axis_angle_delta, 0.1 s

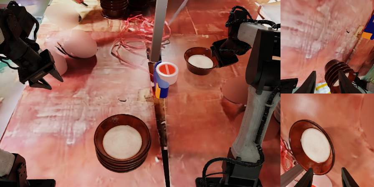R 490 -368 106, 47 5 -88, -83 -33 -46, 47. L 256 222 200, 16 -39 -91, 37 -83 42, 39. Camera -255 -8 694, 69 -5 -73, -3 -100 4

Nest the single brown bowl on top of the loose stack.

right position: -0.8 0.4 -0.4; rotation: 0.81 0.57 -0.14 7.0; gripper: 4.6
left gripper: 4.0
